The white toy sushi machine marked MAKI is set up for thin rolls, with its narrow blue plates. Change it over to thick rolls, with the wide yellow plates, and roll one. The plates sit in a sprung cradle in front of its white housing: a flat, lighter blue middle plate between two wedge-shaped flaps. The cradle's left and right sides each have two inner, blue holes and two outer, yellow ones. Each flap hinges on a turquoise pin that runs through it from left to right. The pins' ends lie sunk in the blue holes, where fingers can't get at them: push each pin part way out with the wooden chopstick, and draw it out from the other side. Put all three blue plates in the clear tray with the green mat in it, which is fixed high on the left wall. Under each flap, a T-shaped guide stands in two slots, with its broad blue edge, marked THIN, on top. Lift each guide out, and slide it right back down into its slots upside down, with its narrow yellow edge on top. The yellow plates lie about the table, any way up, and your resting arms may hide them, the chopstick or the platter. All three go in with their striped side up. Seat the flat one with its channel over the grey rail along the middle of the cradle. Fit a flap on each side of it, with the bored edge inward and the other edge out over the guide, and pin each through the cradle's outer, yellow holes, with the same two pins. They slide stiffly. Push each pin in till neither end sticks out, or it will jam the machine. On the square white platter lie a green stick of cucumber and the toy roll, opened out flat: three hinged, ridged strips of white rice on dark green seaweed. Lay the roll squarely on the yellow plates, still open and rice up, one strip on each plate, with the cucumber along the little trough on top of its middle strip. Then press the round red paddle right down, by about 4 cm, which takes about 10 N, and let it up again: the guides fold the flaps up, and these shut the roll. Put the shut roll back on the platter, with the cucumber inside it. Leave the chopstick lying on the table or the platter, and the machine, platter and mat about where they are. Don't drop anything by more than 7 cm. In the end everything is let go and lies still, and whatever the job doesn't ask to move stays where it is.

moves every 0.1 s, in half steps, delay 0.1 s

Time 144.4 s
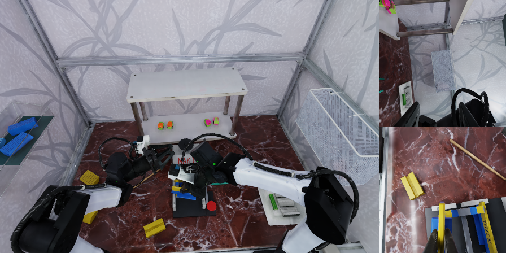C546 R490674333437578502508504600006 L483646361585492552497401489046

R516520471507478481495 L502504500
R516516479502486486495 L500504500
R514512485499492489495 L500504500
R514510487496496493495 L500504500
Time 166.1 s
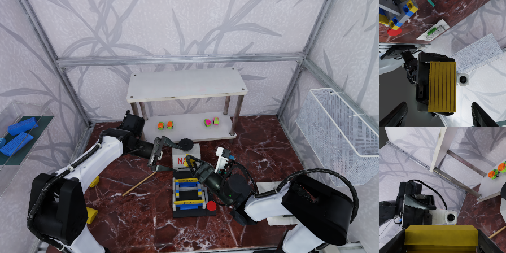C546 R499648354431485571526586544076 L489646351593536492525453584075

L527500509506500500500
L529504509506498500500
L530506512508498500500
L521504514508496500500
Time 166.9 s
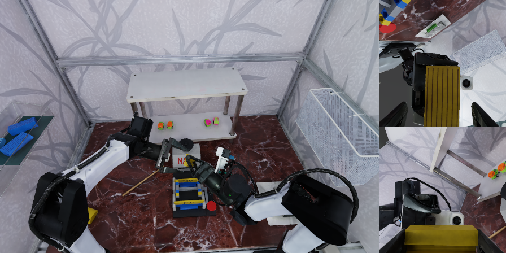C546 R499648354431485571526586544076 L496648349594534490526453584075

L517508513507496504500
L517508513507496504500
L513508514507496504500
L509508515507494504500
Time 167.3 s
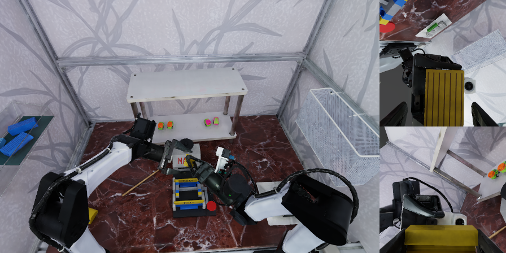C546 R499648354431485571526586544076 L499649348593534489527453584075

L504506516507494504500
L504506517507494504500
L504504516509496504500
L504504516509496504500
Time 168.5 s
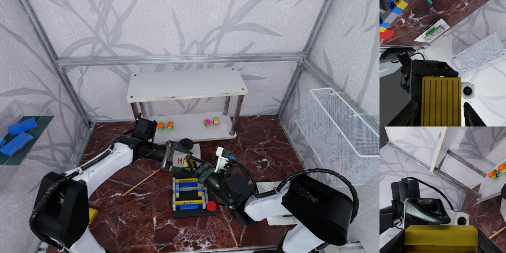C546 R498648353431485571526586544076 L499650350593536493526451583049

L500500498498500500490
L500500498498500500491
L500500498498500500491
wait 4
R500498500500502500514
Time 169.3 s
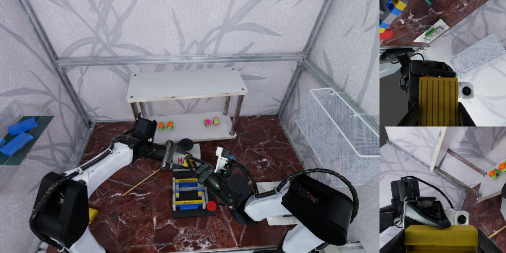C546 R498648353431485571526586544076 L499650350593537493526451583041

R500498500500502500514
R500500500500502500511
hold
hold
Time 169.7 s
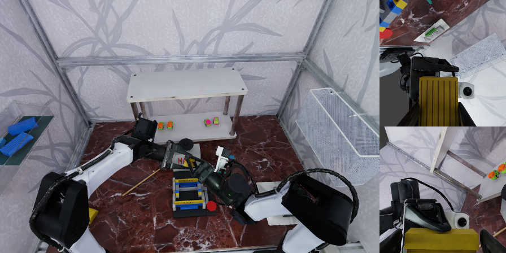C546 R499647354432484571526586544088 L500650350593537493526451584041

hold
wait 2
R519508480
R537512462
R549534446496496491500
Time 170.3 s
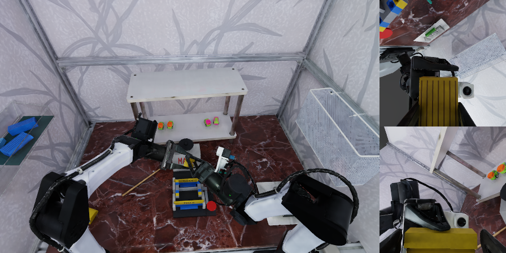C546 R499647354432484572527586544088 L500650350593537493526451584041

R548544440491494485500
R544576447481486460500 L495512486516518502490
R541608453471478435500 L490524473532534506490
R558614457466470415500 L489530468548552508490
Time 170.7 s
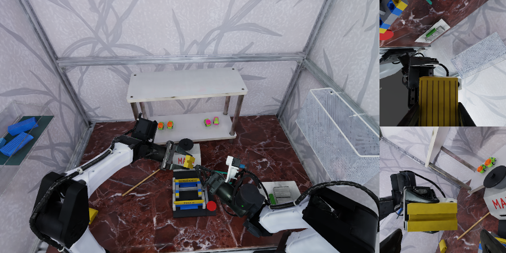C546 R507653346431491571531586541088 L500650350593537492527450582041

R579626456462464399500 L488532466556564508490
R591614457463462394500 L487534470564570510490
R600592457465460392500 L485538469565572510490
R609572460468462391500 L484544475568572515490
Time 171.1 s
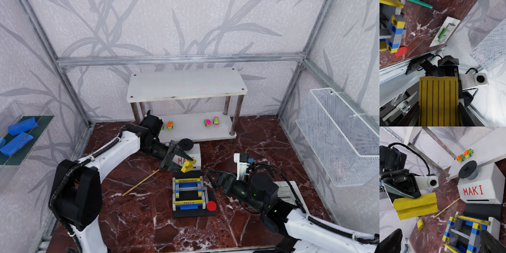C546 R520658345428523566558572538088 L499654349587545478549430552041

R616562457468462391500 L485546478570574518490
R614560457465464392500 L484548482569574520490
R610562458464466396500 L484550483571572520490
R597564459464470406500 L481552485569572522490
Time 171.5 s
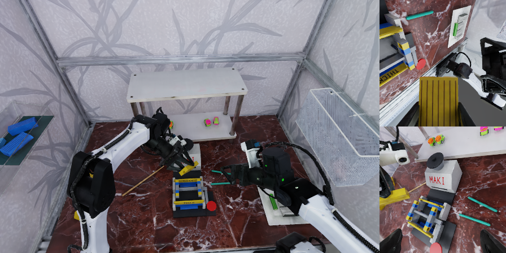C546 R538657349444558559583540539088 L499659349575559470562422505041

R593554466468476415500 L479552486568572524490
R581538475475482430500 L479550493568572524490
R570528483480486441500 L481550495570572524490
R550522482482490458500 L482548499571572522490
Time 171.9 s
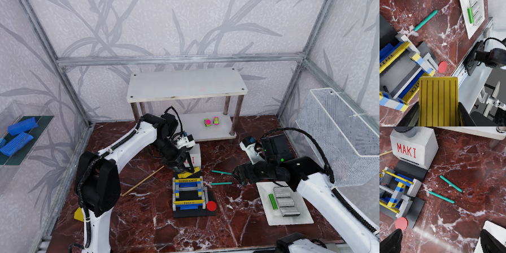C546 R549662349466581548589511544088 L499665347561574471561433458041

R537518483483494469500 L483544504573572523490
R524514479486496480500 L483542504575570521490
R516510479488498489500 L483534504578570520490
R512510476489498493500 L484520504574566517490
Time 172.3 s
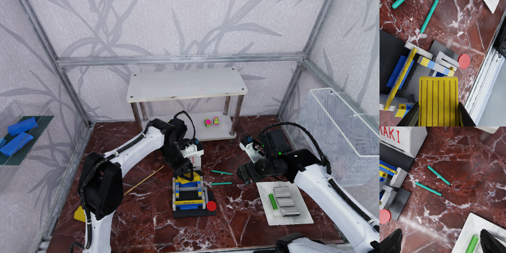C546 R554663350477587544588499547088 L498674346545587478545457422041

R508508477489498495500 L490510508571562514490
R507508479490498498500 L488510507561552511490
R505506481490500498500 L486510505551542511490
R504506483492500498500 L487506503539532510490
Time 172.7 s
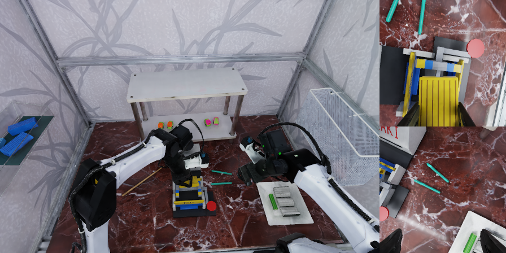C546 R555663349478588543588498547088 L498678344537593492520484403041

R503504486494500499500 L489502501531524510490
R502502492 L491496504523516508490
L491494504517510506490
L488490505513504505490
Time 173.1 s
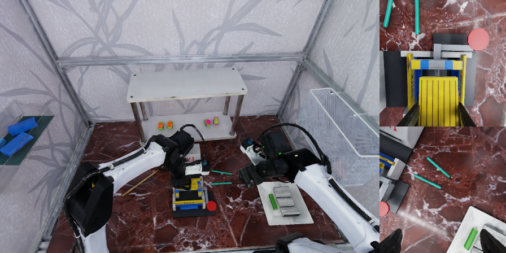C546 R555664347479589540588499547088 L497680344534594498509494401041

L488490505509502504490
L489490501509502504490
L489490501507502504490
L491490502507502504490
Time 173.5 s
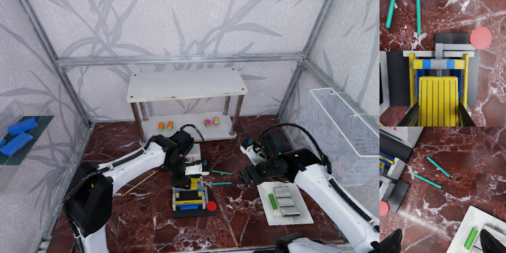C546 R555664347479589540588499547088 L497679344533594500508497400041

L494494500
L496500499
L497502497
L499502498
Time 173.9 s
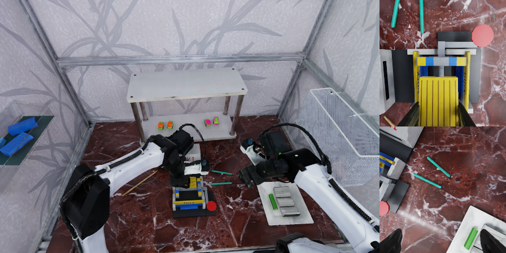C546 R555664347479589540588499547088 L496678345533595503507500400041

L499502496
L499502496
L499502496
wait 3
L502508500
L504518501
L503516503
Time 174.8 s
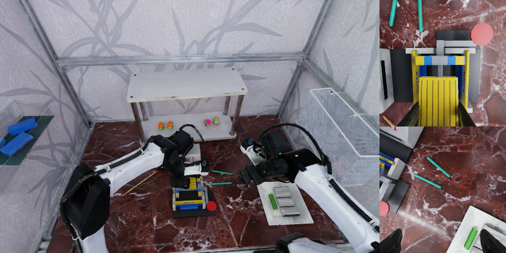C546 R555664347479589540588499547088 L496679344532595502507500400041

L507518506
L510518509
L510522509
L510524509
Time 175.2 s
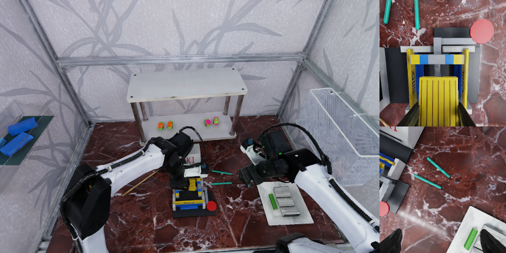C546 R555664347479589540588499547088 L495681343531595501507499400041

L510524511
L510524511500498500490
L510520511
L510518511
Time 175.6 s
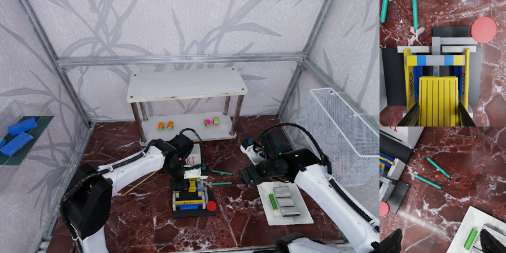C546 R555664347479589540588499547088 L496682343531595501507499400041

L508518510
L508518510
L506518510
L506518510
L506516510
L504510507
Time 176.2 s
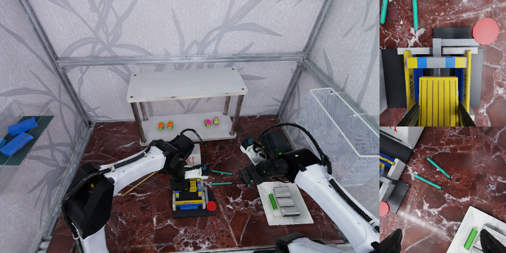C546 R555664347479589540588499547088 L496684344531595501507499400041

L503502505
L503496503
L501496502
L501496502
